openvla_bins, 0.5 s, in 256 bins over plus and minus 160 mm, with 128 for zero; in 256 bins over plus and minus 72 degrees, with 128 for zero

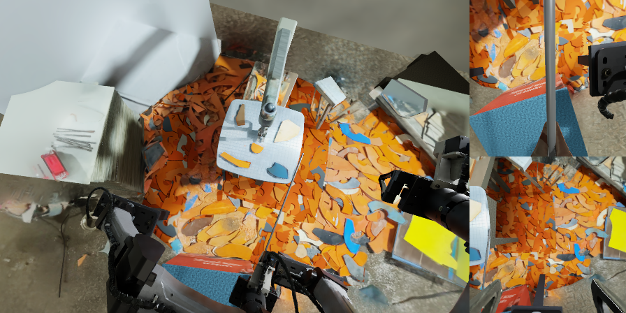R 354 62 454, 14 -19 97, 95 29 -8, 93. L 50 341 605, 8 5 100, 91 40 -9, 4. Camera 655, 0 -26 -97

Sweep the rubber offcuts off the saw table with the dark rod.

128 128 128 128 128 128 255 101 124 129 128 122 122 0
